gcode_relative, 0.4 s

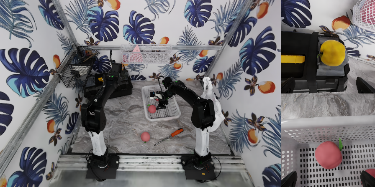R 385 -56 128, -2 54 -84, 100 7 2, 94. L 550 239 272, 84 11 -54, 24 -95 18, 94. Camera -142 59 878, 64 1 -77, 1 -100 0

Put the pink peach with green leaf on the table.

T1 G91 G1 X-1.3 Y-0.4 Z1.9 A-0.2 B0.1 C0.3 S94.0
T2 G91 G1 X-0.1 Y0.5 Z1.2 A0.0 B0.0 C0.0 S94.0
